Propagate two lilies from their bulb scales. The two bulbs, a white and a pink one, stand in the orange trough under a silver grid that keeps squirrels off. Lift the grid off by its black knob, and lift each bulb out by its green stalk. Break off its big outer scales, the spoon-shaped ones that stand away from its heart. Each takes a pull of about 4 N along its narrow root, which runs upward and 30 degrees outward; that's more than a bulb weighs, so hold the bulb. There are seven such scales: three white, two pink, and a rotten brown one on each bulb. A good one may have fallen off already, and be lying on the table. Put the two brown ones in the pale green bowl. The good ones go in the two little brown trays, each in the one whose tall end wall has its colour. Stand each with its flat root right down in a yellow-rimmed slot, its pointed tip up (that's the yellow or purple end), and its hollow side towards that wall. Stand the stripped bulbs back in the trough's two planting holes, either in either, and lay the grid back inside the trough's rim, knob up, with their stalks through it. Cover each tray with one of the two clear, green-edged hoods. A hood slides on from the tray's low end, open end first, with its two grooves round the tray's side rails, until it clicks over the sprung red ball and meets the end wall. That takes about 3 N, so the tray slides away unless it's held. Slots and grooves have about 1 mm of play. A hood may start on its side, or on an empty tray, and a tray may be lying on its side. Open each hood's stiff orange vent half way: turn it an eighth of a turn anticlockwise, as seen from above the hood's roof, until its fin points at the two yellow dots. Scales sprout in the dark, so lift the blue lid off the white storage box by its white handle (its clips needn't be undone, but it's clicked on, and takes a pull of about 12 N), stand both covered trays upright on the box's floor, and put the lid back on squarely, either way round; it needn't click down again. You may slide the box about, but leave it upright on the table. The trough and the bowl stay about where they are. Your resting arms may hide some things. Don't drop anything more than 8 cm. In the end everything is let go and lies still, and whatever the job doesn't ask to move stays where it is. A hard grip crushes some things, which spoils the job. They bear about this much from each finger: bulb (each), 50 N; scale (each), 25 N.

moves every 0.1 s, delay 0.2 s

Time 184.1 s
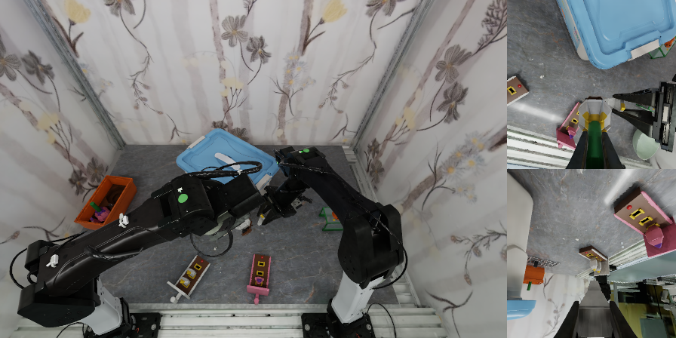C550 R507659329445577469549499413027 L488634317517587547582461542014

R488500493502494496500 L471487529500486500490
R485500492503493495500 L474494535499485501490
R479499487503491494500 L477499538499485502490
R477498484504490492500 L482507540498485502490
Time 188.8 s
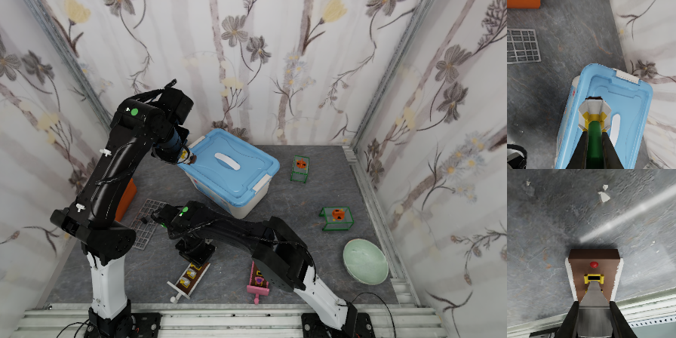C550 R456689305490597480587499451027 L444626368486584553535454582014

L499498499
L499498499
R500502499
R500504498499500499500
R500506498
R500508498499499498500
R500509498499499497500
R500509498
R499505499
R500505499
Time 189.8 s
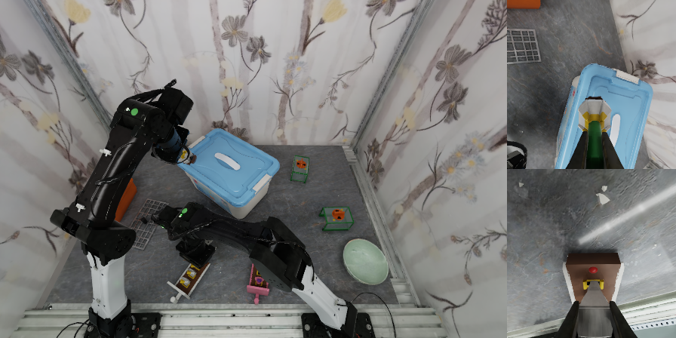C550 R456691304492597479587497451027 L444626368486584553535454582014

R499505498
R498505496
R497505495499498499500
R497505493
R497505493
R497502494499498500500
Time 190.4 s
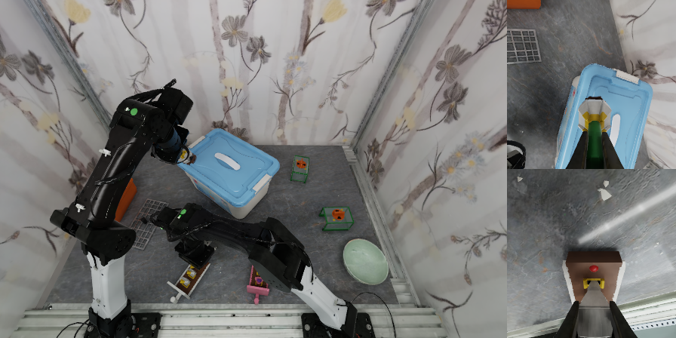C550 R456692304492597479587497451027 L444626368486584553535454582014

R497501495
R497501495
R498502497496499501500
R499503499494499502500
R499505501491499503500
R500506502489500505500
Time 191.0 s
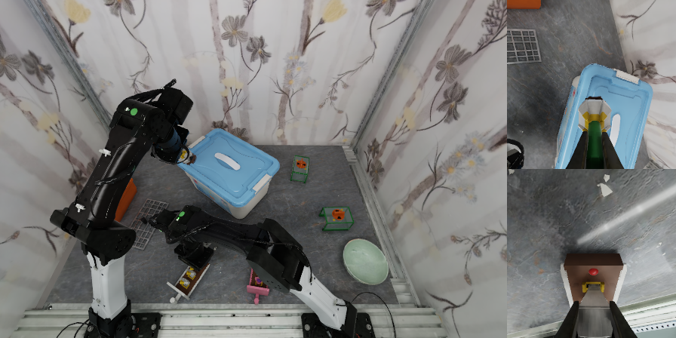C550 R456693303493598479588496452027 L444626368486584553535454582014

R500505501490499504500
R500503500493498503500
R500503499496498502500
R500503499497498501500
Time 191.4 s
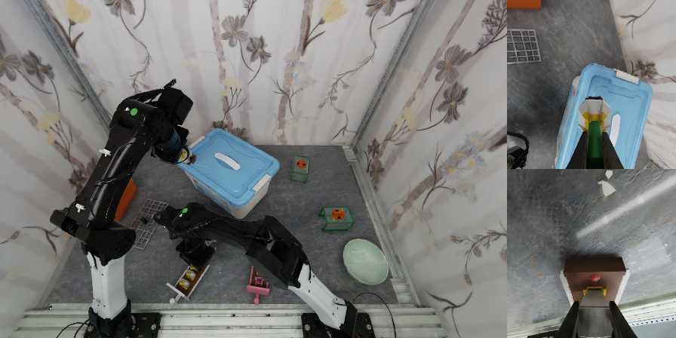C550 R456694303490596472587495451027 L444626368486584553535454582014

R500503499497498501500
R500503499497498501500
R500503499
R500503499
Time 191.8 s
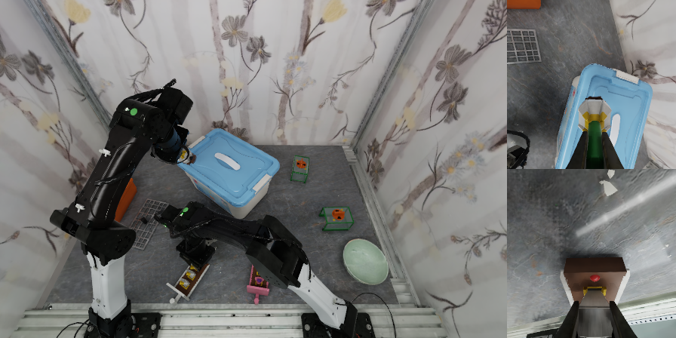C550 R456694303490595471588495452027 L444626368486584553535454582014

R500503499
R500503500
R500503501
R501502501
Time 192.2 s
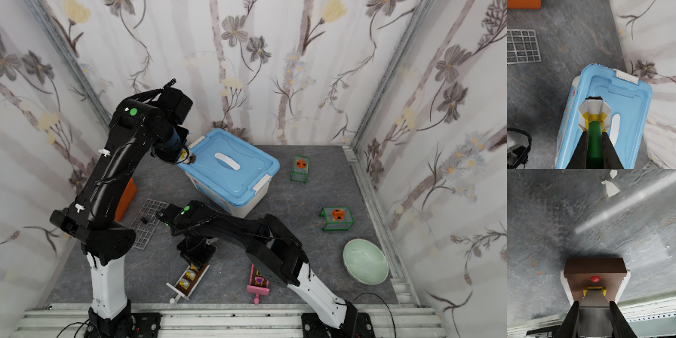C550 R456694303489594469588495453027 L444626368487584553535454582014

R500502501
R501502501
R500502501501501500514
R500502501501501500514
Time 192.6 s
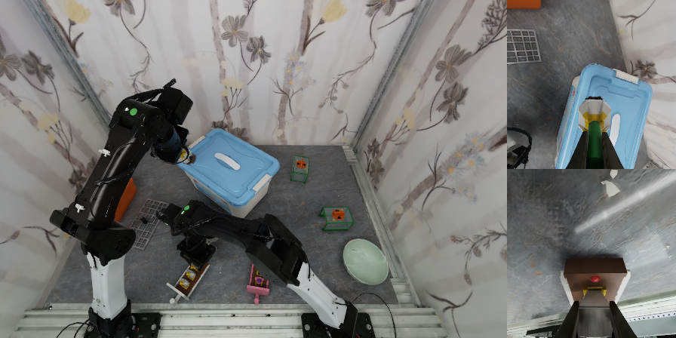C550 R456694303489594468588495453027 L444626368487584553535454582014

R501501500501501499509
R502496500
R501493500
R501493499
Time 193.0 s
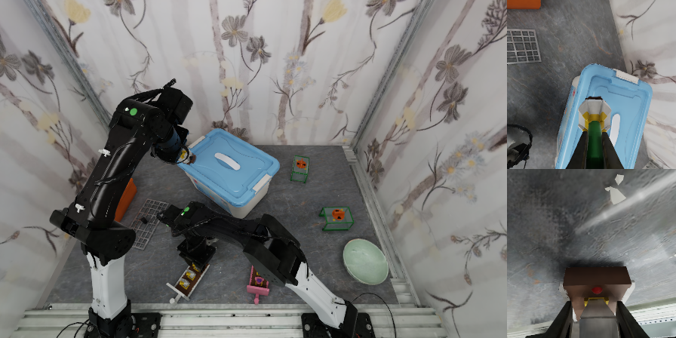C550 R456696304490594468588494453041 L444626368487584553535454582014

R499478500501500503500
R498463500503500505500
R497460500503500506500
R497452503503500506500
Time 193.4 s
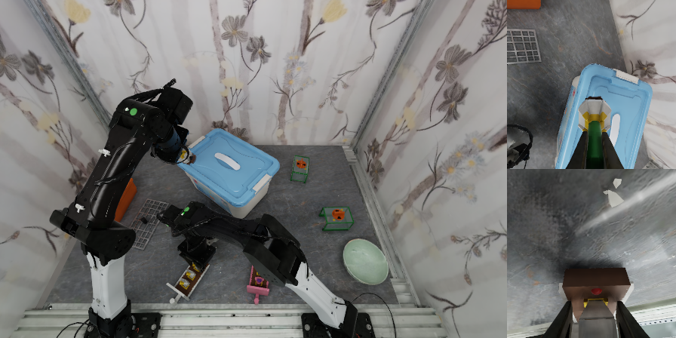C550 R456696304490594469588493453041 L444626368487584553535454582014

R498450506502500505500
R502452504502498503500
R507455501503495502500
R515460494505488501500
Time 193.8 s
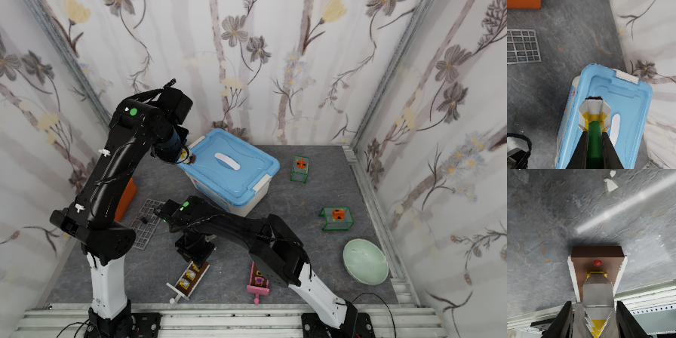C550 R455687304488595470588496453041 L444626368487584553535454582014

R519462491508482502500
R522459490510478503500
R523459487511474503500
R525463485511472502500
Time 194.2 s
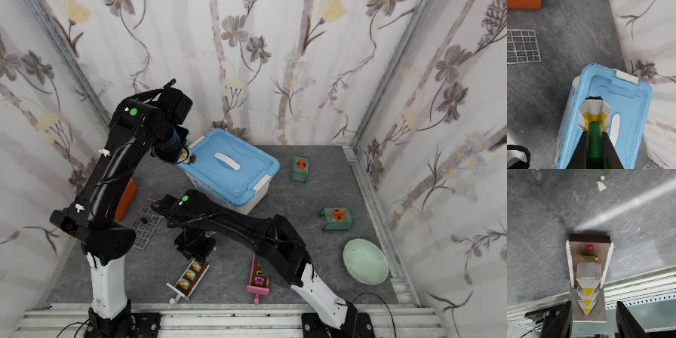C550 R459679304492596474593498463041 L444626368487584553535454582014

R527467486511472501500
R529469487511472500500
R528468489511471501500
R527469490511471501500
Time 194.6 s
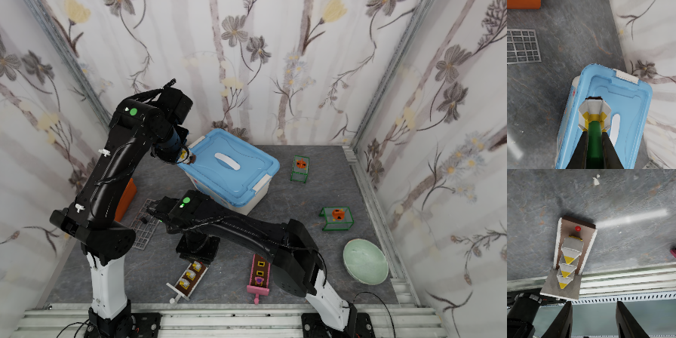C550 R465671300496598480599501484041 L444626368487584553535454582014

R526471491511471501500
R523477493511471500500
R520481494511471500500
R515487497510471499500
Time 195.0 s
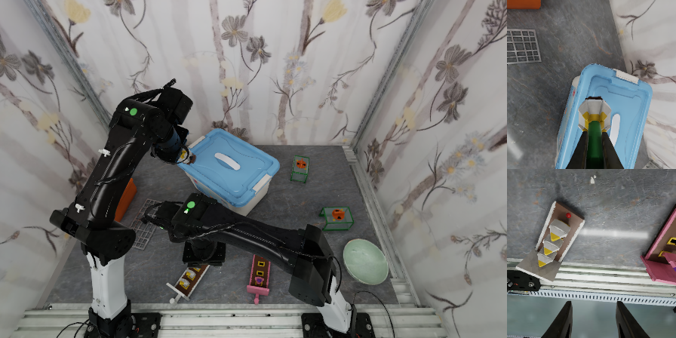C550 R473664297501599489599501510041 L444626368487584553535454582014

R512491499510471499500
R508494501510470499500
R505497501510470499500
R501496502511470501500
